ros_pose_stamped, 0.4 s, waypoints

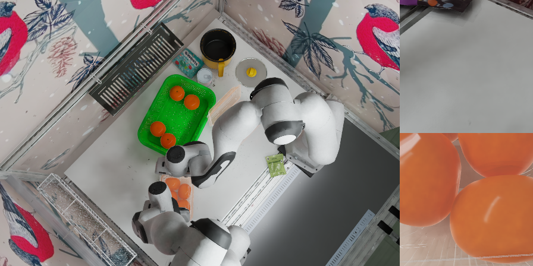R 330 188 81, -12 17 -98, 80 60 0, 55. L 221 374 70, -41 34 -85, 75 65 -10, 0. Camera 211 190 1523, 12 -14 -98, -74 -67 1
right_pose: {position: {x: 0.3296, y: 0.1883, z: 0.0805}, orientation: {x: -0.445, y: -0.890, z: -0.048, w: 0.093}}
right_gripper: {position: 0.0545}
left_pose: {position: {x: 0.2209, y: 0.3742, z: 0.0701}, orientation: {x: -0.413, y: -0.868, z: -0.068, w: 0.269}}
left_gripper: {position: 0.0000}

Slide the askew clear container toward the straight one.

right_pose: {position: {x: 0.2781, y: 0.1351, z: 0.0774}, orientation: {x: -0.599, y: -0.799, z: -0.049, w: 0.036}}
right_gripper: {position: 0.0565}
left_pose: {position: {x: 0.2473, y: 0.3350, z: 0.0626}, orientation: {x: -0.528, y: -0.825, z: -0.027, w: 0.201}}
